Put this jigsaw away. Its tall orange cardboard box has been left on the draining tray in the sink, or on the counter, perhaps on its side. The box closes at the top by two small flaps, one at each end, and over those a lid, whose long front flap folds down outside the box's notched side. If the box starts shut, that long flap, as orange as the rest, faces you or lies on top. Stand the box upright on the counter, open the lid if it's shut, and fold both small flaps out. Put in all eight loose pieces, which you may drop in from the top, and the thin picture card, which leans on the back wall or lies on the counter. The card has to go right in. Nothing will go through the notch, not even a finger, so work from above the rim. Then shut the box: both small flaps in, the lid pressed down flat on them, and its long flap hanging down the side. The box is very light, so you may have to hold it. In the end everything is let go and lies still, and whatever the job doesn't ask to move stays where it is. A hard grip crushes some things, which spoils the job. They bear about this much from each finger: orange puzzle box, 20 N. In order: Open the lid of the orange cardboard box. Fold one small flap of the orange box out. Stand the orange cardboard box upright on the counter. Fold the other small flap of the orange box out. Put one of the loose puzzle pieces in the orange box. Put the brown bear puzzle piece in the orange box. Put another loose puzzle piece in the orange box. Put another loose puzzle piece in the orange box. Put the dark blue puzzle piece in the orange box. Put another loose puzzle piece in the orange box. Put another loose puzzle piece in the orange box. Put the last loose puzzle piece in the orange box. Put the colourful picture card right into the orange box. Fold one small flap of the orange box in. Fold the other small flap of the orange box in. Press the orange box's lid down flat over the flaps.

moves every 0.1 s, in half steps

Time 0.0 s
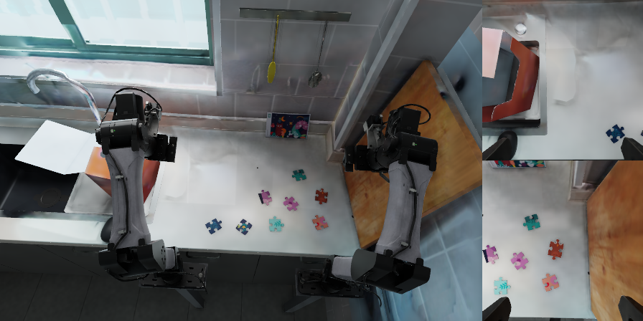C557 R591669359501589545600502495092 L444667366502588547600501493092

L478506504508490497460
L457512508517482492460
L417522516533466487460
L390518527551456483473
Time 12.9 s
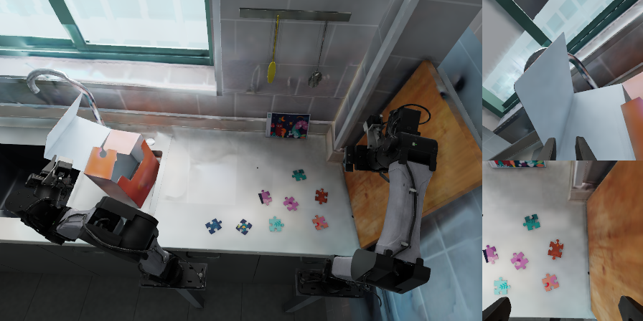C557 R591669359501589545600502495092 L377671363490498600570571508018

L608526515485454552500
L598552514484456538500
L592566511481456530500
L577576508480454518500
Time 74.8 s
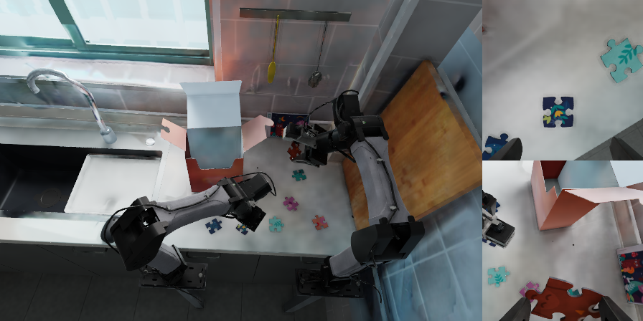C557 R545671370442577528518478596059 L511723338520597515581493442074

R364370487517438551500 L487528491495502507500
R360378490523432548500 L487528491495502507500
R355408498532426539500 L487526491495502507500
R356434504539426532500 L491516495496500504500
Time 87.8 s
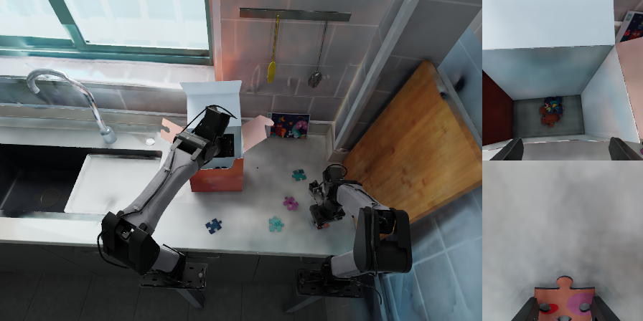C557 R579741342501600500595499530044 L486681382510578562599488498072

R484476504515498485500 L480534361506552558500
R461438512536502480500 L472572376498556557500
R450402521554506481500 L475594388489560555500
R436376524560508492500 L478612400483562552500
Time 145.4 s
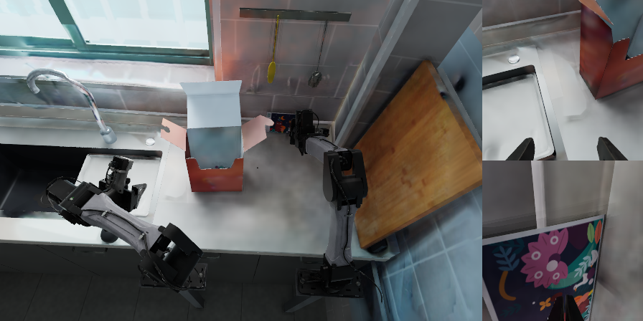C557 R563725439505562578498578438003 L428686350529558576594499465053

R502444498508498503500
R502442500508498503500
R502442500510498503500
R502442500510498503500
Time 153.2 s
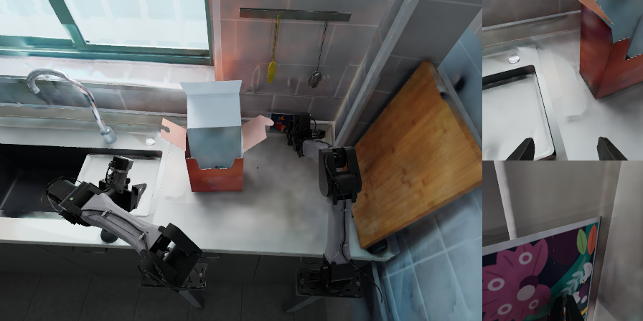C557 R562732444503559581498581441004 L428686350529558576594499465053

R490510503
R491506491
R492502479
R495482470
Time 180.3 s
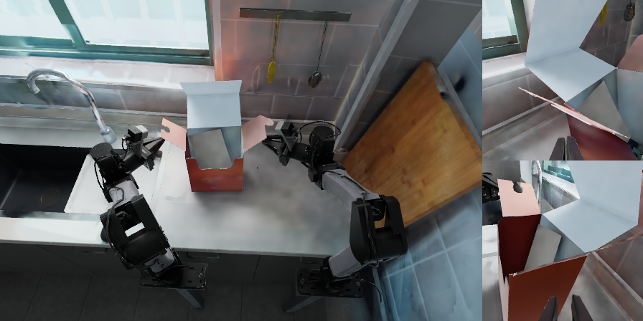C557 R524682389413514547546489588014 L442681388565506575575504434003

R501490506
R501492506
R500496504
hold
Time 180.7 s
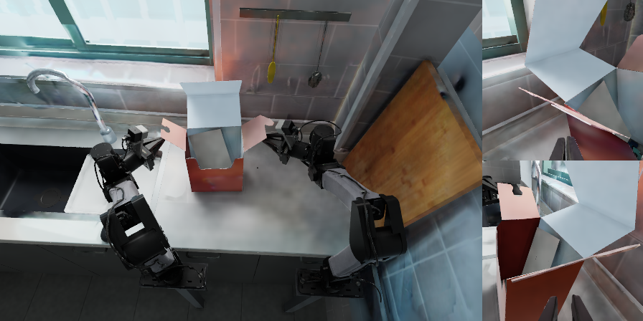C557 R524681390413513547546488588014 L442681388565506575575504434003

hold
hold
R486484501498500496493 L510486503496500502500
R472466503497500494493 L519470506494498505500
R464462502495500490500 L533454507493496509500
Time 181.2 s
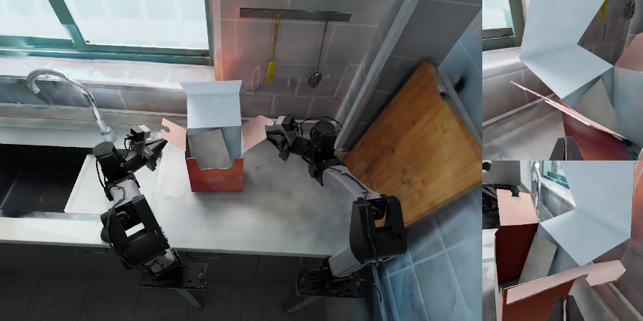C557 R523677391413512547546487588004 L444683388566508574575499433003

R459476496491502487500 L539430508495492515500
R461494490486502485500 L547428505496492519500
R463498490486504483500 L551442505494490519500
R463500490488504481500 L555464505490488517500
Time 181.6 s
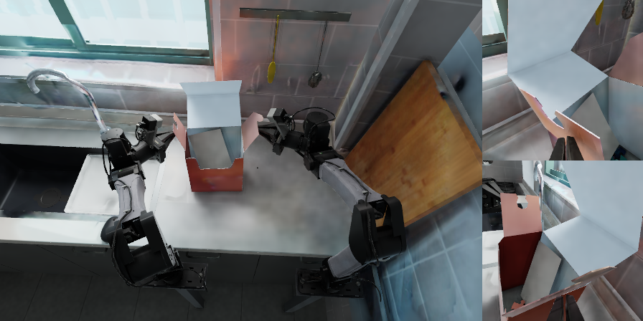C557 R517671392412516546544488589004 L454674390565516574575501434003

R461500490490504481500 L555476503490488517500
R461506490490504481500 L555482503492488517500
R463514490490504481500 L551484505496488519500
R463522492490506481500 L549492503498488518500
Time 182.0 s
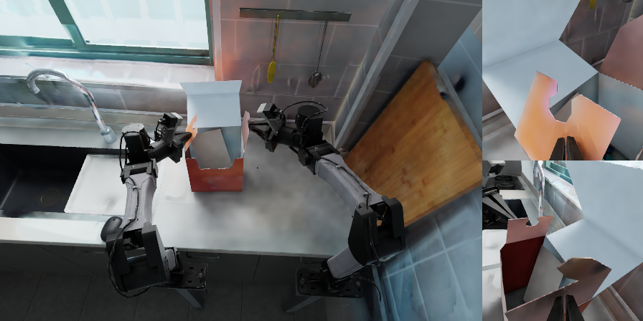C557 R511667391414521546544487589004 L466677390563528573576499435003

R463528492490506481500 L545496504500488518500
R463532494490504481500 L537504504502488518500
R463532494490504481500 L530514503502488516500
R463532494492504481500 L520530500499488514500
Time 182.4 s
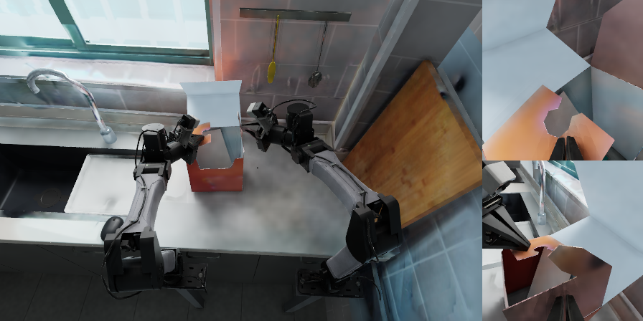C557 R505668391415527546544488589004 L474683390559536572577502436003

R463534492492504479500 L514540499499488512500
R475532492494504482500 L502518502503490510500
R487528493494504484500 L495492507509492507500
R497526494497502488500 L468454499509492505500
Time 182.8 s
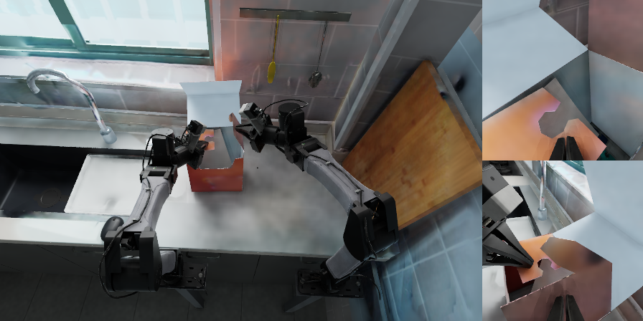C557 R502669390417531546545488589004 L477688389557541572578503437003

R497522494497502490500 L443424492508494503500
R477532490497500486500 L411416477508496503500
R457544488496502484500 L394410466512498501500
R444558487494500482500 L399420452514508501500
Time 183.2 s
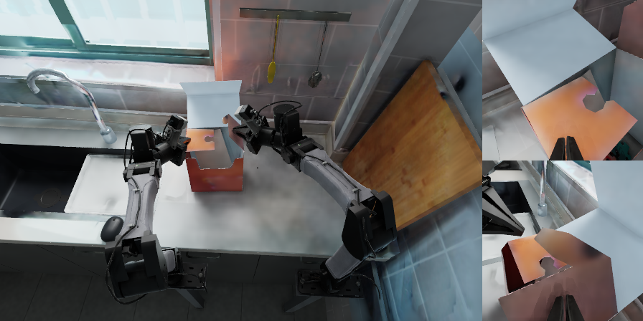C557 R498672390418535546544487589004 L460682388549542576583503445003

R447566489494502480500 L410430445512514501500
R461568494496504482500 L418436438512518501500
R471570495496504482500 L423444435510518499500
R485554495499504486500 L426462427508520497500
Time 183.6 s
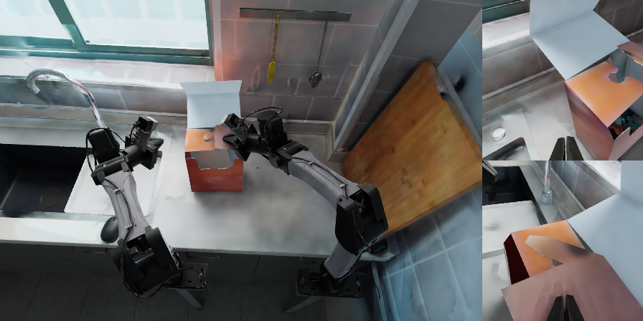C557 R491681388421542545544488589004 L441675381547542578584505446003

R494544497501502490500 L432474418508520497500
R500534496501502492500 L467476435510520495500
R499530494501500494500 L504474457512518495500
R505500493501500494500 L528470475512518495500
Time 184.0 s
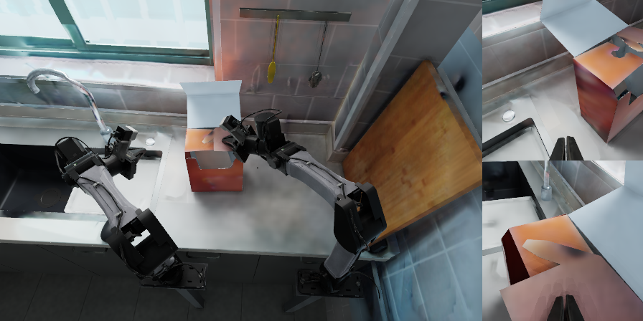C557 R491683388422543545544487589004 L431676374549543576583505444003

R513472491 L523464488514512497500
R521450488 L515464492514508497500
R527430487 L512464497512506497500
R525440488499496506500 L510468497510504497500
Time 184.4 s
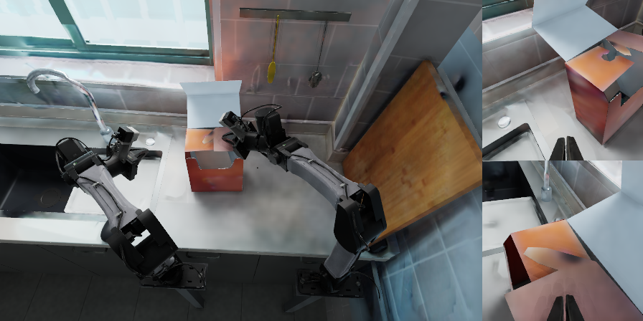C557 R491678389422544545544487589004 L433674372553540575580506440003

R527454487494490519500 L508476497508504497500
R534466495484478538500 L504488498
R536468498477468554500 L504494498
R547480505478458562500
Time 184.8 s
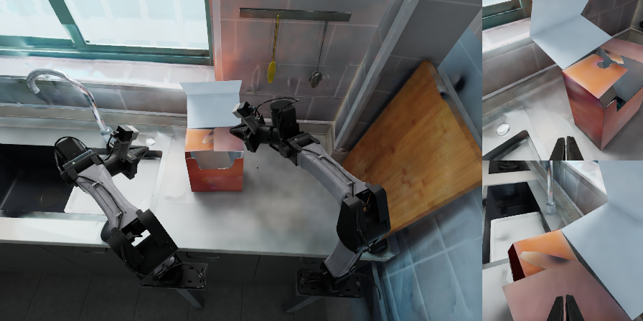C557 R498673392414533538540500592004 L435672372555538575579506439003

R549496511480450564500
R558524518487446556500
R566540522497446549500
R569554525509452535500
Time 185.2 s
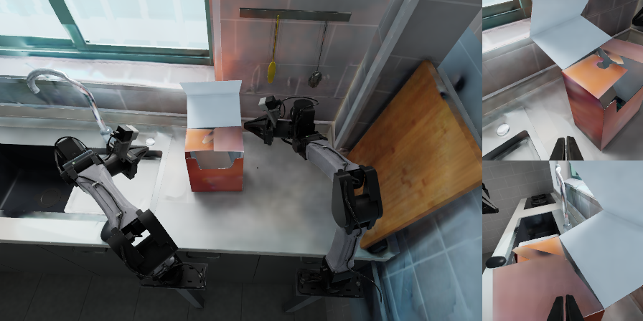C557 R510679401403510520522516596004 L435672372555537575579506439003

R569566527521458526500
R554580541532470517500
R542582558543480512500
R508570580556498513500
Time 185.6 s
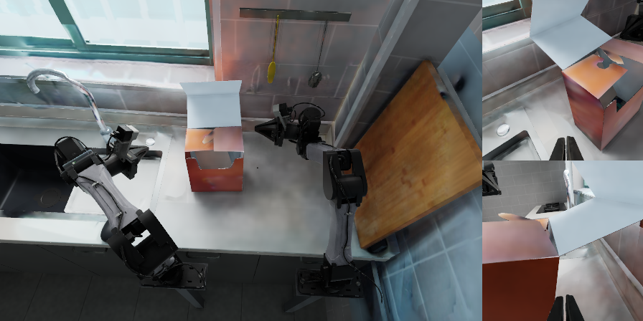C557 R518696413401499510510507599004 L435672372555537575579506439003

R481558594564510514500
R441518596566524522500
R411482599567534532500
R391442577560536538500
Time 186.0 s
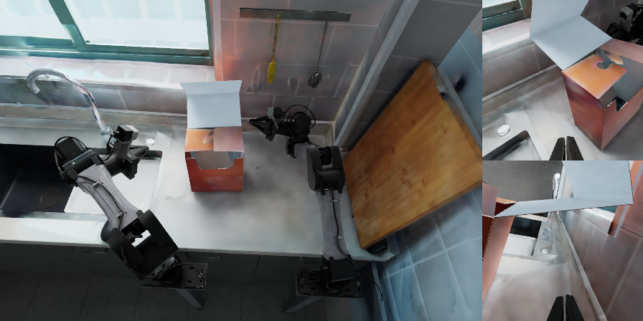C557 R514703427402489514516479596004 L435672372555537575579506439003

R389422561550534543500
R426432543532530539500
R460448538521528534500
R489480531506522523500
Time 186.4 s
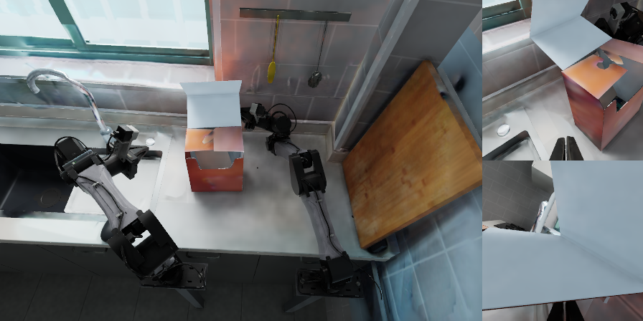C557 R496691432407467517531458585004 L435672372555537575579506439003

R503500528497518514500
R506510522495512509500
R506512518495510507500
R504514516495510507500
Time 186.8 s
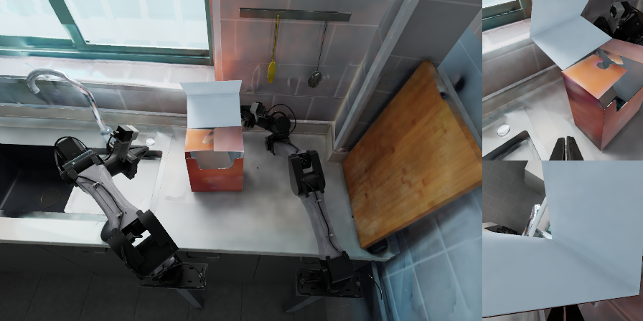C557 R497690433409464519535458584004 L435672372555537575579506439003

R502514516492508505500
R501516514494508505500
R501514510494504503500
R501510506
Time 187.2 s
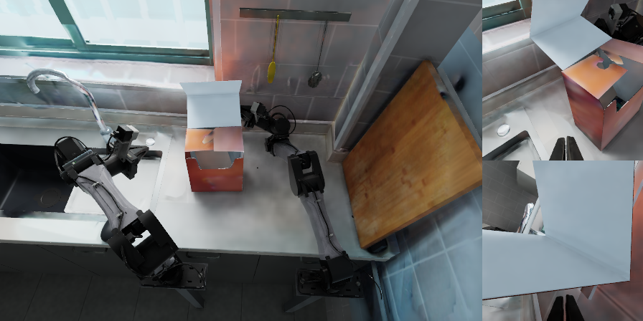C557 R497691435411462524539460583004 L435672372555537575579506439003

R498506502
hold
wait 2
R500472496494490497500
R501444494487480495500
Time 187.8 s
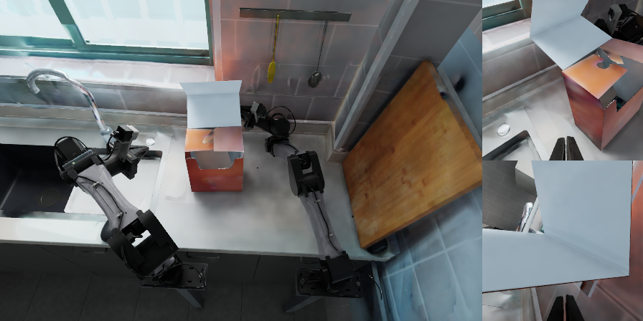C557 R497691436411462524539462584004 L435672372555538575579506439003

R502420484485470493500
R499400470487464493500
R504404457487462489500
R509406449487462487500
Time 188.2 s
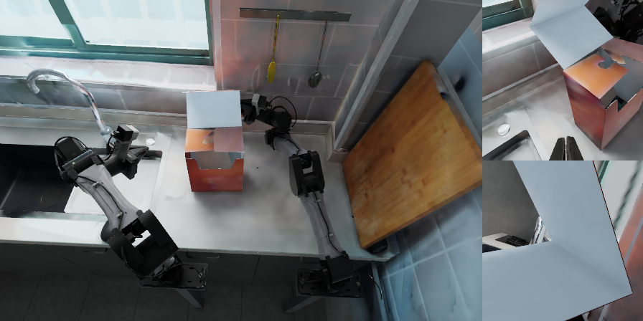C557 R496682433408463514528464589004 L435672372555538575579506439003

R514406436486464485500
R516390422490466483500
R517384408494468478500
R518390396500470476500
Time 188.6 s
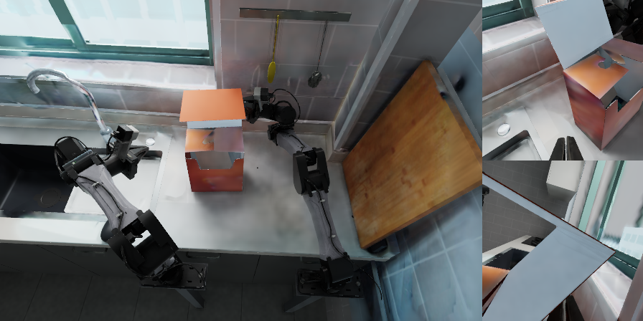C557 R496674425404471502510474596004 L435672372555538575579506439003

R519414392501472472500
R519440392501474468500
R519466392501476466500
R518480394500478464500
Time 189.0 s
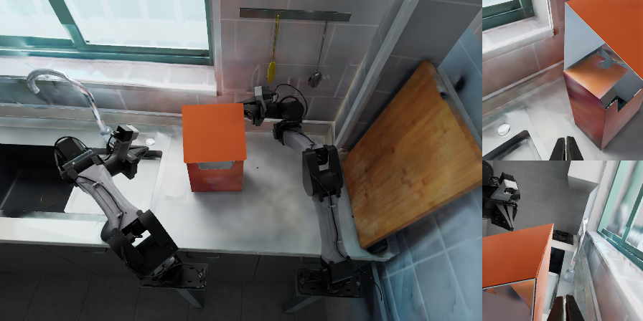C557 R498667412402482493497475597004 L435672372555538575579506439003

R518496400498478460500
R516508402496480456500
R516528402491480451500
R517558392482480443500
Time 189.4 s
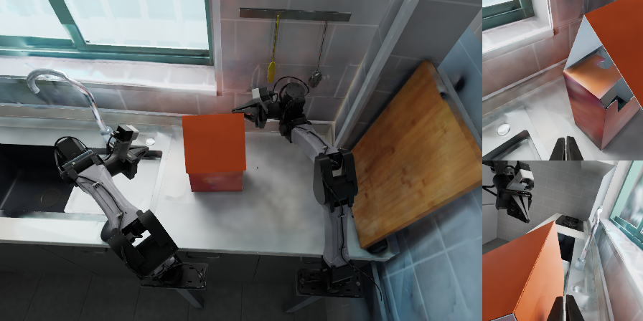C557 R498666405401496489490474596004 L435672372555538575579506439003

R518572376477480434500
R524582353476478424500
R527606343471480414500
R528632334465478405500
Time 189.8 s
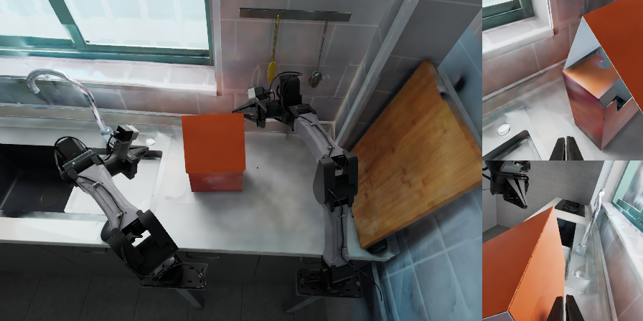C557 R498668405401508491490477597004 L435672372555538575579506439003

R526626337465476413500
R525606343466474425500
R526582357470472443500
R525556383474474460500
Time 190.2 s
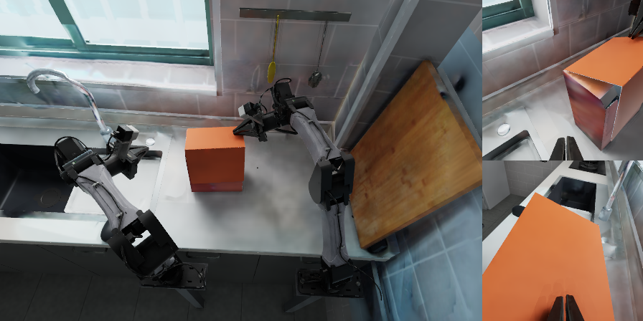C557 R500682393408538486481489597004 L435672372555538575579506439003

R520530416480482480500
R511512447483488494500
R504464463486492501500
R504430463484494500500
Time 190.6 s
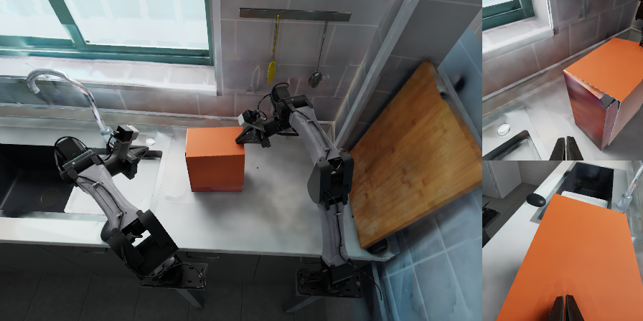C557 R502684389412544482476491597004 L435672372555538575579506439003

R523412464490502501500
R542412456494508501500
R540440454488506501500
R529444463492504505500
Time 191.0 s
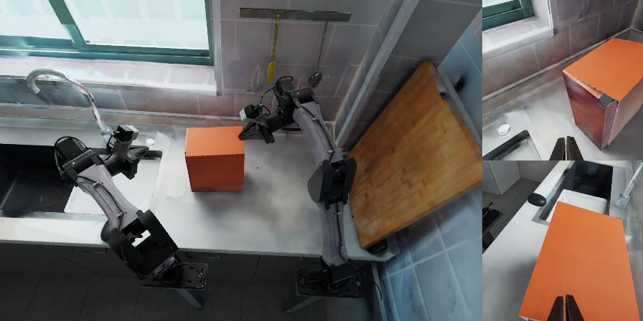C557 R504678388413547483476491597004 L435672372555538575579506439003

R519448468493502509500
R511454471493500509500
R509454469493500509500
R509452469493500509500
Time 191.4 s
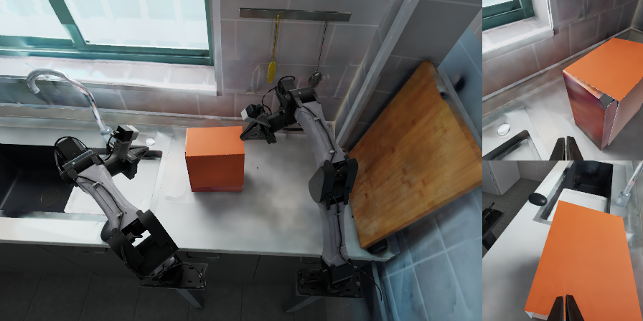C557 R505677387414548483477493597004 L435672372555538575579506439003

R507454473497500510500
R506460479497500510500
R501476488497500508500
R498496496494500505500
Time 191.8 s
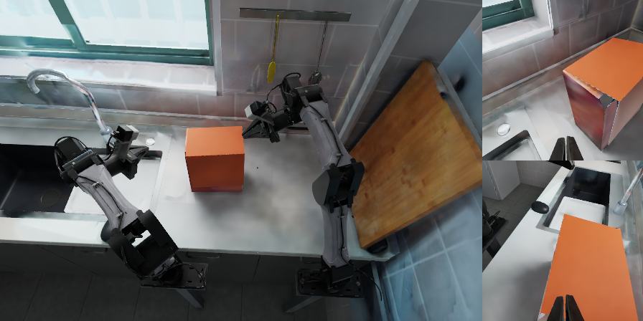C557 R507670384412545484478491597004 L435672372555538575579506439003

R496510502
R496512504
R496510504
R496508504
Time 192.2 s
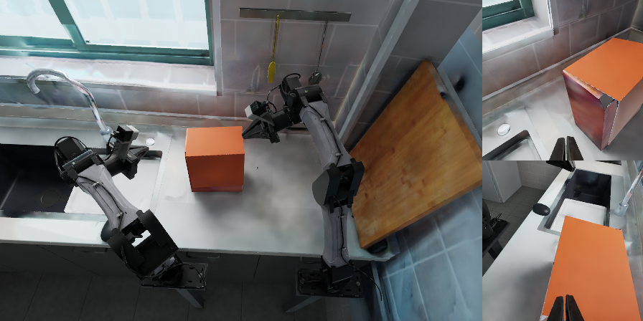C557 R507670383412544483478493597004 L435672372555538575579506439003

R498508504
R498508504
R498508504
R498506504
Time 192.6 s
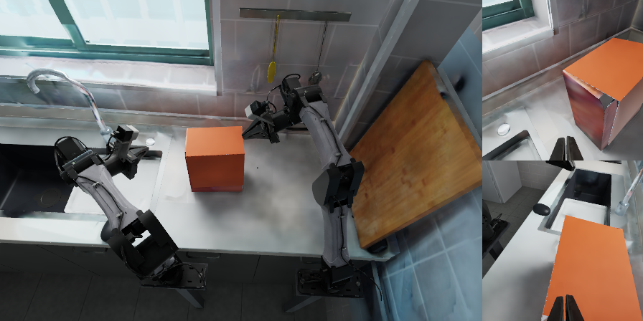C557 R507671383412544483478494597004 L435672372555538575579506439003

R498506504
R498504504
R498504504
R498504504
R498504504
R498504504
R498504504
R513496505501512494540 L495498494496494500540
R527488507503522488540 L491494489494490503540
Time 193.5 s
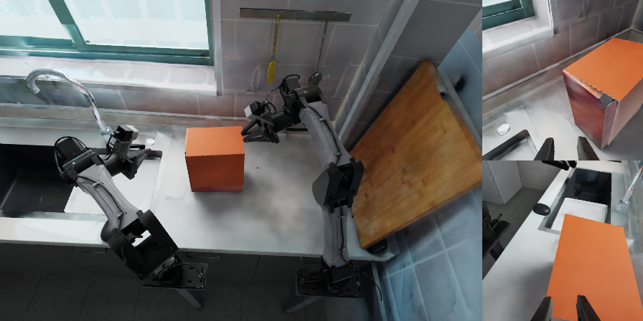C557 R506671383412544483479495598022 L435672372555538575579506439021

R554478501502546480540 L486492483490486503540
R578450496508566475527 L484490479488484503528
R589440485510582475518 L484498475484482502519
R585442490512590479505 L483506470482482500505
